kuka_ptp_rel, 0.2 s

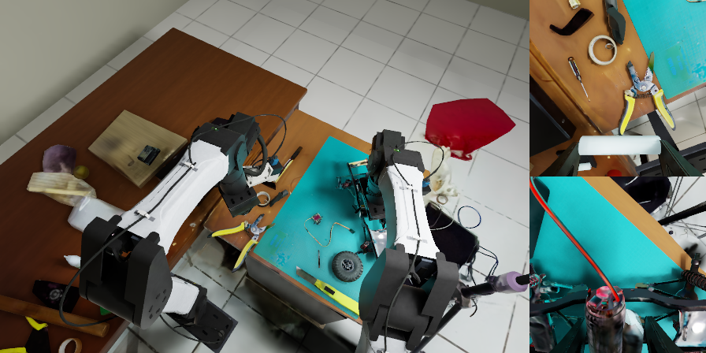R joints 20 132 116 -70 13 69, 451 -65 71, 15 -18 -97, -76 -65 0, 54. L joints 10 85 69 -71 3 38, 259 225 129, 6 -4 -100, -48 -88 1, 70. Camera 45 13 784, 40 26 -88, 54 -84 0

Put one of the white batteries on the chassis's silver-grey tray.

R: PTP_REL {A1 -0.03, A2 -0.06, A3 1.02, A4 -0.91, A5 -0.01, A6 -0.03}
R: GRIP(54.1)
L: GRIP(59.8)
